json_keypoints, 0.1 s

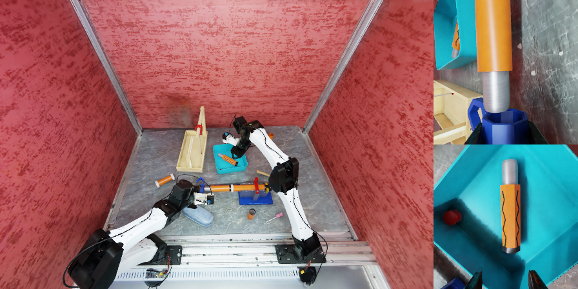R 459 -60 107, 10 23 -97, 81 -58 -5, 42. L 260 135 79, 63 -42 -65, -71 1 -70, 37. Camera -116 51 888, 64 0 -77, -1 -100 0
{"right": {"points": [446.7, -87.0, 223.8, 433.6, -41.9, 109.1, 483.7, -77.9, 105.9]}, "left": {"points": [183.4, 186.0, 156.8, 239.2, 135.8, 59.0, 279.8, 135.0, 99.3]}}

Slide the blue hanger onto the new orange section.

{"right": {"points": [446.4, -86.3, 225.7, 433.2, -40.7, 111.2, 483.8, -77.3, 107.8]}, "left": {"points": [184.5, 193.3, 161.1, 252.5, 138.4, 78.3, 266.6, 138.2, 92.5]}}
